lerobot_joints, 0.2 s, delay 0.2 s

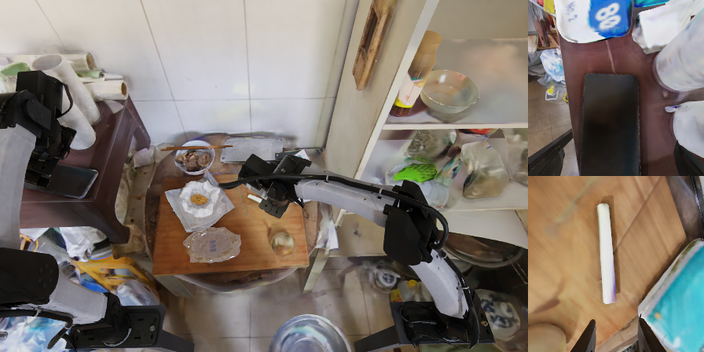R joints 57 134 119 -63 18 -5, 314 -1 79, 36 1 -93, 81 -50 30, 33. L joints 6 91 104 -86 -30 -69, 302 516 299, 22 53 -82, 97 -20 13, 91. Camera -103 29 842, 55 1 -84, -1 -100 -2
{"right_j1.pos": 57.4, "right_j2.pos": 134.3, "right_j3.pos": 119.2, "right_j4.pos": -63.2, "right_j5.pos": 17.9, "right_j6.pos": -4.5, "right_grip.pos": 36, "left_j1.pos": 5.7, "left_j2.pos": 90.5, "left_j3.pos": 104.4, "left_j4.pos": -85.8, "left_j5.pos": -30.0, "left_j6.pos": -69.3, "left_grip.pos": 99}

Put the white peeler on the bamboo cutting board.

{"right_j1.pos": 57.4, "right_j2.pos": 134.3, "right_j3.pos": 119.3, "right_j4.pos": -63.3, "right_j5.pos": 18.9, "right_j6.pos": -4.7, "right_grip.pos": 36, "left_j1.pos": 5.6, "left_j2.pos": 90.3, "left_j3.pos": 104.6, "left_j4.pos": -86.0, "left_j5.pos": -30.1, "left_j6.pos": -69.4, "left_grip.pos": 100}
